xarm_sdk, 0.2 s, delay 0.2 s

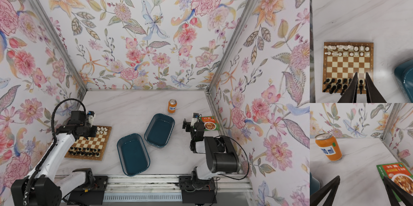R 369 -328 89, 94 -10 -34, -9 -99 4, 95. L 263 313 135, 46 -1 -89, -6 -100 -2, 18. Camera -120 -60 882, 63 -1 -77, 0 -100 1
right.set_servo_cartesian([368.6, -328.4, 89.4, 174.0, -70.0, 0.2])
right.set_gripper_position(850)
left.set_servo_cartesian([263.4, 313.0, 134.6, -178.9, -27.5, -4.0])
left.set_gripper_position(161)

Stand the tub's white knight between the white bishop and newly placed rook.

right.set_servo_cartesian([368.8, -328.3, 89.6, 174.4, -70.1, -0.1])
left.set_servo_cartesian([213.3, 310.7, 142.7, -179.7, -25.7, -3.1])
left.set_gripper_position(157)
